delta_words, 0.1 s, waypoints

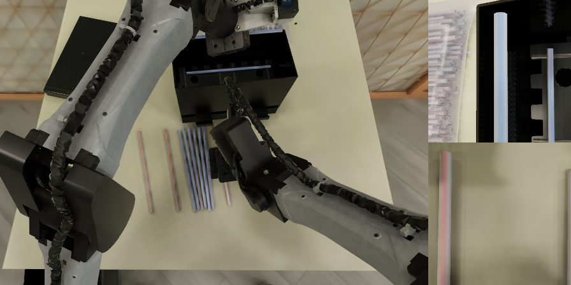R 69 614 219, -9 85 52, 99 1 16, 81. L 68 432 390, 47 77 43, 12 43 -90, 6. Camera 641, 4 93 37, 100 -4 0

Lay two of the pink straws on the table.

R right 3 down 14 near 1 tipnear 2 tipright 1 open 1 L left 1 up 3 tipaway 0 close 2
